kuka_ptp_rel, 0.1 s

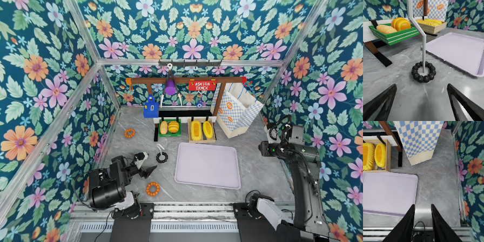R joints -13 55 69 -69 -9 -10, 232 -334 256, 56 1 -83, 0 -100 -1, 33. L joints 24 81 8 29 68 44, 243 246 62, 60 -74 -30, -78 -63 0, 92. Camera -127 72 901, 63 -1 -78, 0 -100 1

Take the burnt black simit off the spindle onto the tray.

R: GRIP(32.5)
L: PTP_REL {A1 0.14, A2 0.79, A3 0.10, A4 -0.10, A5 0.05, A6 0.12}
L: GRIP(92.6)
